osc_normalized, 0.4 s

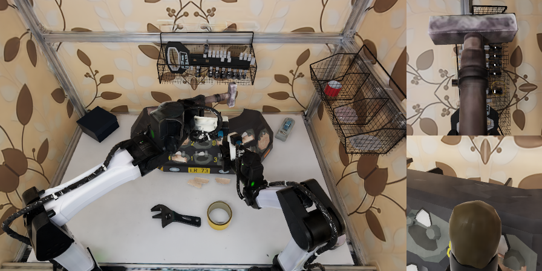R 416 -132 157, 90 42 -13, 42 -91 -3, 24. L 387 -43 407, 91 -41 -10, -8 5 -100, 21. Camera -133 -55 881, 64 1 -77, 1 -100 0

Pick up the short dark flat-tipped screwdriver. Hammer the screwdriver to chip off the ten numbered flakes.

[-0.024, 0.033, 0.072, -0.001, 0.005, -0.001, 1.00, -0.040, 0.039, 0.069, 0.000, 0.000, 0.005, 1.00]
